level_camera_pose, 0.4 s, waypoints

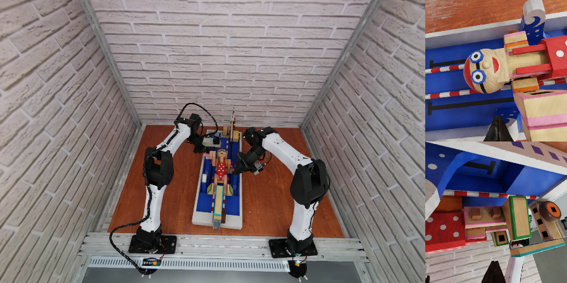R 115 720 392, -57 75 -34, 28 -21 -94, 0. L -7 759 541, 60 80 -7, -20 7 -98, 0. Camera 890, 1 78 63, 100 -1 0
R529680348443575466528479406000 L498690385560580493480507402000

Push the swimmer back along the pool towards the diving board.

R529681348443574466528479406000 L497681375564577498478516404000
